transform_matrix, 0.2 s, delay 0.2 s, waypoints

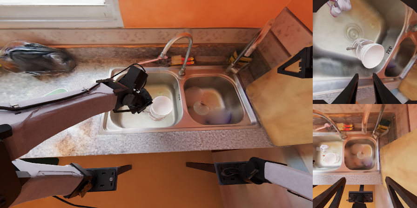R 273 -353 515, 50 0 -87, 0 -100 0, 92. L 302 81 255, 25 -36 -90, 43 -80 43, 34. Camera 62 56 748, 44 -4 -90, -4 -100 2
right matrix: 0.866 -0.005 0.500 0.273 -0.006 -1.000 0.001 -0.353 0.500 -0.004 -0.866 0.515; gripper: 0.092
left matrix: 0.870 0.425 0.249 0.302 0.490 -0.796 -0.356 0.081 0.047 0.432 -0.901 0.255; gripper: 0.034

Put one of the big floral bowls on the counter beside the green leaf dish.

left matrix: 0.866 0.441 0.234 0.301 0.500 -0.778 -0.381 0.069 0.014 0.447 -0.894 0.236
